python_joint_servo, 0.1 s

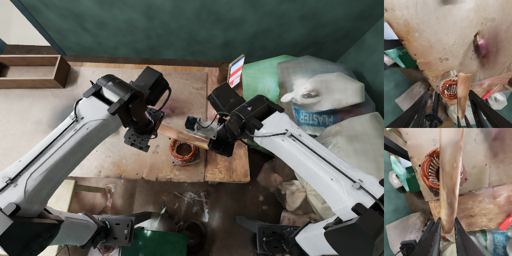R joints 38 106 89 -65 -14 -35, 272 -43 121, -5 29 -96, 96 -26 -12, 24. L joints -30 99 91 -79 0 -100, 286 150 157, 4 -2 -100, 94 -34 5, 73. Camera 105 15 702, 36 2 -93, 5 -100 0
right.servo_j([0.664, 1.847, 1.551, -1.132, -0.252, -0.612])
right.gripper.move(0.024)
left.servo_j([-0.516, 1.735, 1.595, -1.379, -0.002, -1.744])
left.gripper.move(0.073)

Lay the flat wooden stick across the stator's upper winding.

right.servo_j([0.667, 1.930, 1.654, -1.220, -0.302, -0.813])
right.gripper.move(0.000)
left.servo_j([-0.532, 1.708, 1.532, -1.314, 0.004, -2.005])
left.gripper.move(0.074)
